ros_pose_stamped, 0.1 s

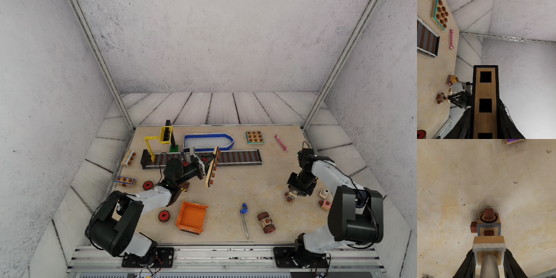R 253 -340 69, 1 0 -100, -58 -81 0, 30. L 329 42 232, 54 -84 1, 8 7 99, 31. Camera -125 54 880, 66 1 -75, 0 -100 -1
right_pose: {position: {x: 0.2531, y: -0.3404, z: 0.0695}, orientation: {x: 0.952, y: -0.305, z: 0.006, w: 0.001}}
right_gripper: {position: 0.0304}
left_pose: {position: {x: 0.3289, y: 0.0415, z: 0.2317}, orientation: {x: 0.664, y: 0.230, z: 0.164, w: 0.692}}
left_gripper: {position: 0.0312}

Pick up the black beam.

right_pose: {position: {x: 0.2528, y: -0.3399, z: 0.0646}, orientation: {x: 0.952, y: -0.307, z: 0.002, w: 0.002}}
right_gripper: {position: 0.0000}
left_pose: {position: {x: 0.3289, y: 0.0414, z: 0.2318}, orientation: {x: 0.664, y: 0.231, z: 0.164, w: 0.692}}
left_gripper: {position: 0.0000}
